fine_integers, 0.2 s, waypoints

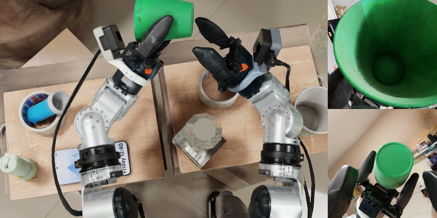R 406 -66 308, 57 61 54, 79 -25 -55, 75. L 435 -23 319, 60 -67 43, -40 21 89, 68. Camera 150 31 920, 24 -4 -97, -15 -99 0
40611,-6639,30788,-11004,-519,-14558,7460,43472,-2286,31936,11142,3302,7908,6771

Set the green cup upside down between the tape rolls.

42453,-5413,31676,-11195,-482,-14470,7560,43473,-2283,31929,11143,3304,7907,2705
